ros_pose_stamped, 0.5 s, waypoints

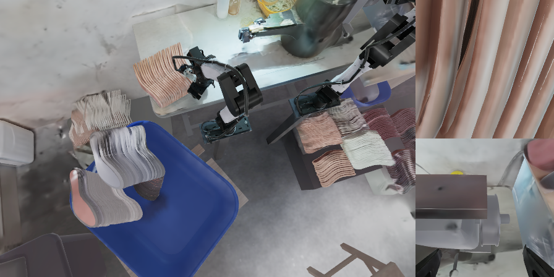R 274 -500 475, 83 0 -55, -1 -100 -1, 92. L 219 283 188, 15 9 -98, 65 -76 3, 92. Camera -261 396 1181, 23 -8 -97, -28 -96 1
right_pose: {position: {x: 0.2744, y: -0.4999, z: 0.4747}, orientation: {x: -0.881, y: 0.006, z: -0.473, w: 0.004}}
right_gripper: {position: 0.0918}
left_pose: {position: {x: 0.2191, y: 0.2830, z: 0.1881}, orientation: {x: -0.933, y: -0.348, z: -0.086, w: 0.018}}
left_gripper: {position: 0.0918}

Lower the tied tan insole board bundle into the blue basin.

right_pose: {position: {x: 0.2744, y: -0.4999, z: 0.4748}, orientation: {x: -0.881, y: 0.006, z: -0.473, w: 0.004}}
left_pose: {position: {x: 0.2238, y: 0.2946, z: 0.1977}, orientation: {x: -0.937, y: -0.328, z: -0.117, w: 0.030}}
